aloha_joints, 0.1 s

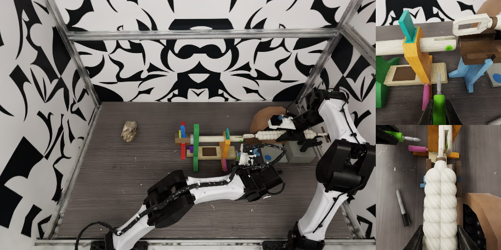R joints -13 114 108 -84 -32 -106, 389 -303 182, 12 51 -85, 99 2 15, 39. L joints -70 130 104 -32 -56 -50, 301 -142 126, 87 2 -49, -2 -100 -7, 13. Camera -126 59 882, 63 0 -78, 0 -100 0
[-1.223, 2.273, 1.820, -0.553, -0.985, -0.873, 0.15, -0.230, 1.995, 1.883, -1.460, -0.558, -1.854, 0.43]

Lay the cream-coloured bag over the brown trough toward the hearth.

[-1.217, 2.310, 1.894, -0.475, -1.024, -0.854, 0.00, -0.223, 2.022, 1.933, -1.458, -0.617, -1.855, 0.26]
